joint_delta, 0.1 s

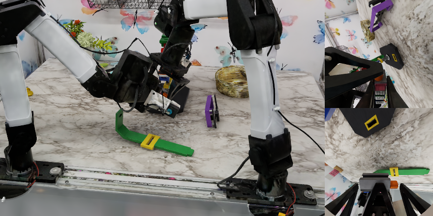R joints 39 110 93 -64 -20 71, 263 -4 135, -11 38 -92, -50 -82 -28, 88. L joints -64 90 36 24 -37 89, 265 -5 123, 84 -37 -39, -22 43 -88, 22. Camera -722 -154 617, 87 12 -48, 14 -99 0

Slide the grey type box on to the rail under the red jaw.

R500500499500500500469 L500500500500500500489
